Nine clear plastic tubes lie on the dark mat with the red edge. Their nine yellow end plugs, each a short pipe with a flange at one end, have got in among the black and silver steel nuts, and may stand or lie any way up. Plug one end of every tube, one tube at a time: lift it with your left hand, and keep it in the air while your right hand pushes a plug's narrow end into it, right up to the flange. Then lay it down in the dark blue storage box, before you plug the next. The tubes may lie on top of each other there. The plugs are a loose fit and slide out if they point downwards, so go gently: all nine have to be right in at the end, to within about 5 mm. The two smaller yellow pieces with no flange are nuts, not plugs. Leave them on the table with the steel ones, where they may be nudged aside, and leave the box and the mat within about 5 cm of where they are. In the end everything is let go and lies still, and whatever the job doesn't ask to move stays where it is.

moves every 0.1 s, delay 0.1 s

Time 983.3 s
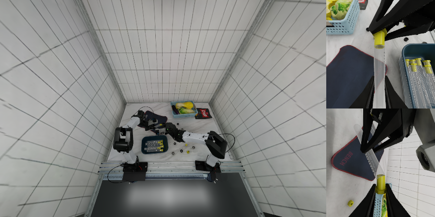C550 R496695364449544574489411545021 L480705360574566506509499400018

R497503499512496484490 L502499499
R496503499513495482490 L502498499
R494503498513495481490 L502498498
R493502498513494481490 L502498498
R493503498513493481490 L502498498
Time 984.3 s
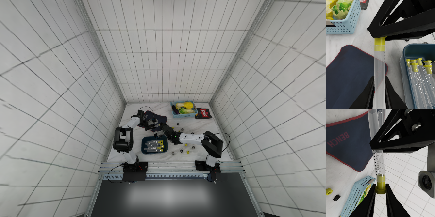C550 R494694365459537583453413516021 L479705361575566507510499401018

R492505498507494486490 L502499499
R495504499504496490490
R498503500503497493490
R498503500501498495490
R498504500501498496490
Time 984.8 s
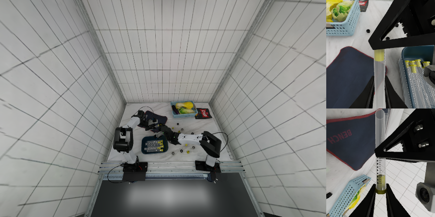C550 R491694364459537584443418508021 L480704360576565506509499400018

R498504500501498497490
R498504499500498498490
R498504499
R499503499
R499503499500499499534
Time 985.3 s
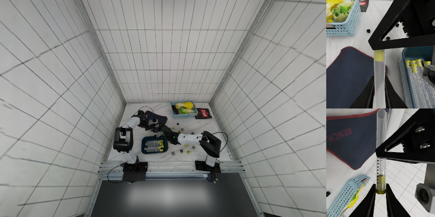C550 R491694364460536584441419507021 L480704361576565507509500400018

R499503499499499499534
R502500494499499500524
R506493491 L497501502
R511487482 L497501502
R517483474 L497501502
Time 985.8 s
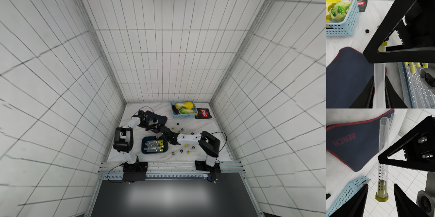C550 R490697363458538582439421506054 L481704360576565505508499400018

R529479479498505507484 L496493500
R538477489495509513484 L495485497
R549482498492513518491 L494478491500500503490
R554489499489515521500 L493471487501499506490
R557494501488515522500 L492472481502499508490
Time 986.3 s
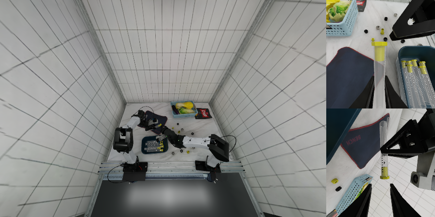C550 R499692355457538581447416511039 L481702358575565504508497400018

R556495500488514523500 L492477477501499511490
R543496499490511519500 L492488480499498511490
R538497499489511520500 L493495476498498512490
R536499498488511522500 L493498473498498514490
R540503497487513524500 L493501467498498515490
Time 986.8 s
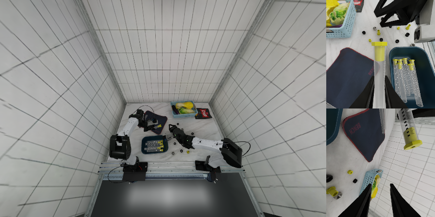C550 R515691356460540582469409529039 L479693351570571506508500400018

R540504497487514525500 L493505464497497516490
R536504497486514526500 L492512464496496516490
R533506497486513526500 L491516466496496516490
R531507497486513526500 L491520469496496516490
R529508496486513526500 L491521472497495517490
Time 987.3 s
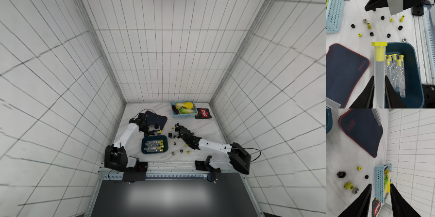C550 R528693356462542582499411545039 L480694337559580503506500400018

R526509496486514526500 L492525475498495517490
R524510496486514527500 L492527477499495517490
R522511497486514527500 L492529483500494516490
R522512497486514527500 L492530488502494516490
R519511498487514527500 L493532494503494515490
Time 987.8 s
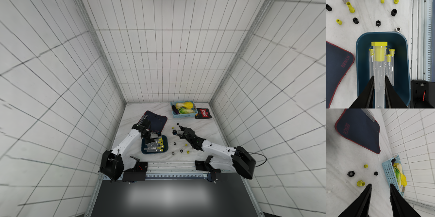C550 R536697355463546581529423557039 L480702325545589498505496400018

R517510497487514528500 L494533498503494515490
R514510498488514528500 L494534503504494514490
R512509499489515528500 L495534506504494513490
R510510499489515529500 L495531508504495510490
R509511500489515529500 L496525510504495507490
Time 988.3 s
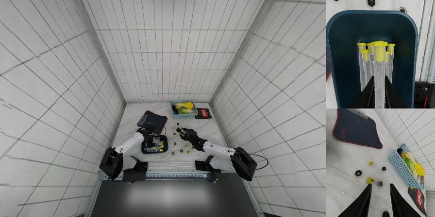C550 R541704354462550578556445562039 L480715320532595497507495400018

R509516501488515528500 L497518511505496504490
R508517501488515528500 L497515510505496503490
R506516501489514527500 L497512507504497503490
R505513501491513525500 L497511506503497503490
R504509502494512522500 L497509505503498503490
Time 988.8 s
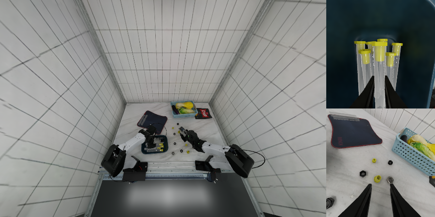C550 R543713354461552576577473558039 L480720322530595499509497400018

R503502502497509517500 L496508504503498503490
R504500502498508514500 L495507503502498503490
R504499503499507512500 L495506504502498504490
R506503502498507511500 L495505504502498504490
R506506501498507510500 L495505504502498504490
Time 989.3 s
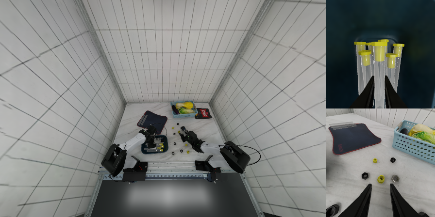C550 R543716354459551576584489553039 L480721322530595500509497400018

R506505500498506509500 L496504503502498503490
R506503501499506509500 L496503502
R506499501500505507500 L497502500
R506498501501505506500
R506496501501504505500
